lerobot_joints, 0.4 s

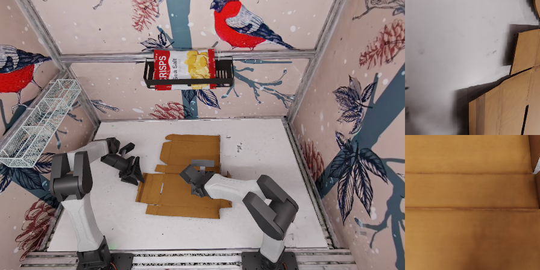R joints 49 101 59 -24 28 46, 278 -62 28, 60 -2 -80, -5 -100 -1, 41. L joints 6 121 82 -58 38 10, 323 237 26, -3 -63 -78, -2 -78 63, 44. Camera -127 -76 887, 65 1 -76, 0 -100 -2
{"right_j1.pos": 49.3, "right_j2.pos": 100.9, "right_j3.pos": 59.2, "right_j4.pos": -23.5, "right_j5.pos": 27.7, "right_j6.pos": 45.8, "right_grip.pos": 56, "left_j1.pos": 5.6, "left_j2.pos": 120.8, "left_j3.pos": 81.6, "left_j4.pos": -57.6, "left_j5.pos": 38.2, "left_j6.pos": 9.8, "left_grip.pos": 59}

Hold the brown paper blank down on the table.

{"right_j1.pos": 49.0, "right_j2.pos": 102.0, "right_j3.pos": 56.1, "right_j4.pos": -20.3, "right_j5.pos": 29.2, "right_j6.pos": 46.0, "right_grip.pos": 56, "left_j1.pos": 5.9, "left_j2.pos": 121.2, "left_j3.pos": 82.4, "left_j4.pos": -57.8, "left_j5.pos": 39.5, "left_j6.pos": 11.0, "left_grip.pos": 59}
